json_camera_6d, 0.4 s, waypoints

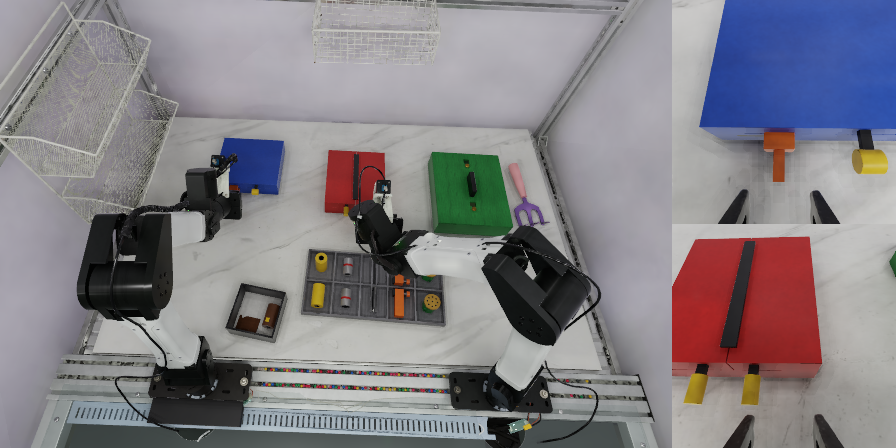R 96 -16 920, 0 -38 93, 100 4 2, 34. L -271 -67 965, 2 -28 96, 100 5 -1, 35. Camera 853, 2 -51 -86
{"right": {"position": [0.096, -0.016, 0.920], "rotation": [0.045, -0.925, -0.378, 0.999, 0.040, 0.021], "gripper": 0.034}, "left": {"position": [-0.271, -0.067, 0.965], "rotation": [0.045, -0.958, -0.283, 0.999, 0.049, -0.007], "gripper": 0.035}}

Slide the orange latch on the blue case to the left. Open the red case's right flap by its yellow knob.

{"right": {"position": [0.067, -0.017, 0.925], "rotation": [0.036, -0.935, -0.353, 0.999, 0.024, 0.040], "gripper": 0.034}, "left": {"position": [-0.271, -0.067, 0.965], "rotation": [0.045, -0.958, -0.283, 0.999, 0.049, -0.007], "gripper": 0.034}}
